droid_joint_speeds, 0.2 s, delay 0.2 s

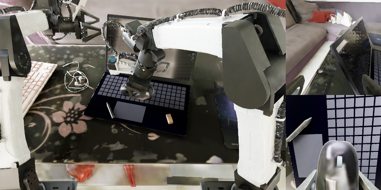R joints 38 118 93 -54 -11 -36, 326 13 72, 4 27 -96, 97 -26 -3, 64. L joints 5 139 117 -19 74 38, 572 166 176, 29 -94 -18, -95 -30 3, 94. Camera -82 -13 549, 62 0 -78, 0 -100 0

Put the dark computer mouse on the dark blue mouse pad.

[0.00, 0.01, 0.05, -0.06, 0.01, 0.01, 0.75, 0.00, 0.00, 0.00, 0.00, 0.00, 0.00, 0.00]
